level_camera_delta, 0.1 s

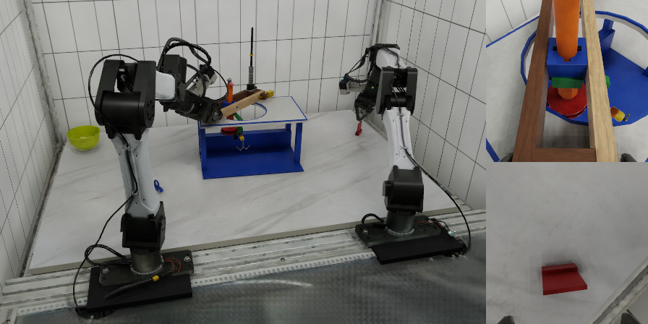R 420 601 1423, -14 95 29, 54 -17 83, 65. L -94 487 1156, 49 54 68, 81 1 -59, 63. Camera 685, 0 49 87, 100 0 0

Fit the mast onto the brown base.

R500500500500500500501 L509494508503533496459
